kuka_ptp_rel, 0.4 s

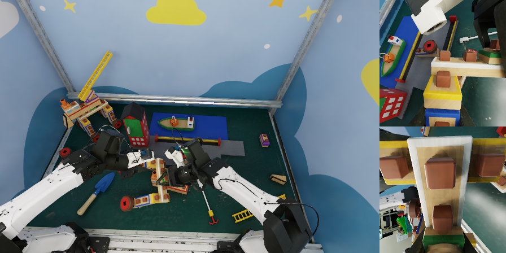R joints 41 80 57 -28 -43 35, 192 9 179, -9 81 -57, 32 -52 -79, 31. L joints -31 70 58 -38 23 43, 252 81 196, 32 -63 -71, -95 -23 -22, 31. Camera -115 -76 901, 62 -1 -78, 3 -100 3

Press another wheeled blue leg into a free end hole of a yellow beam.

R: PTP_REL {A1 0.60, A2 1.03, A3 -0.67, A4 -1.26, A5 -0.54, A6 0.05}
R: GRIP(0.0)
L: PTP_REL {A1 -0.97, A2 0.30, A3 1.77, A4 0.54, A5 -0.43, A6 -0.75}
L: GRIP(0.0)
